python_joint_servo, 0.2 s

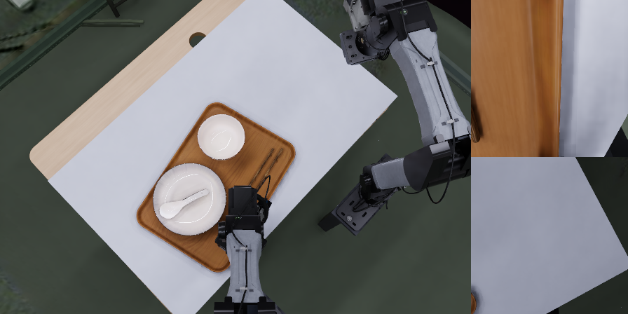R joints -30 81 86 -80 0 0, 242 -370 241, 23 -13 -96, -50 -86 0, 14. L joints -46 86 40 -46 -2 31, 145 88 17, -1 6 -100, -98 -22 0, 9. Camera 92 154 1175, 18 -18 -97, -72 -70 0
right.servo_j([-0.523, 1.408, 1.498, -1.395, 0.000, 0.004])
right.gripper.move(0.014)
left.servo_j([-0.804, 1.509, 0.694, -0.807, -0.035, 0.550])
left.gripper.move(0.009)

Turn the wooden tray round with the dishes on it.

right.gripper.move(0.013)
left.servo_j([-0.869, 1.593, 0.821, -0.815, 0.004, 0.359])
left.gripper.move(0.000)
